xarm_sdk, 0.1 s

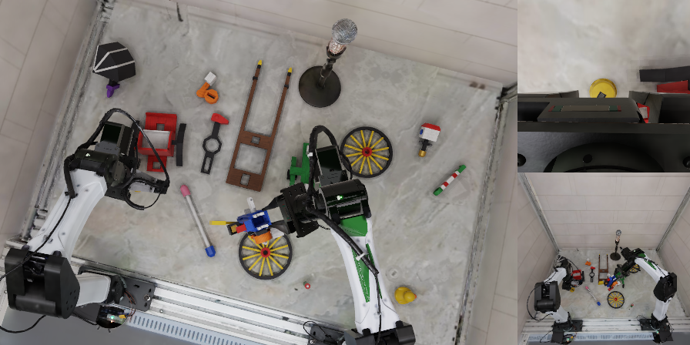R 269 -33 218, -32 64 -70, 83 55 12, 32. L 275 339 66, -2 8 -100, 100 1 -2, 56. Camera 236 -15 1139, 13 3 -99, 24 -97 0
right.set_servo_cartesian([269.3, -33.3, 218.1, 169.9, -44.7, 130.5])
right.set_gripper_position(300)
left.set_servo_cartesian([274.8, 339.2, 65.9, -179.1, -4.5, 90.7])
left.set_gripper_position(528)

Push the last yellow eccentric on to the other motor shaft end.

right.set_servo_cartesian([263.3, -45.3, 224.2, 156.7, -31.2, 152.3])
right.set_gripper_position(182)
left.set_servo_cartesian([275.0, 326.9, 56.5, -179.5, -0.2, 90.3])
left.set_gripper_position(530)
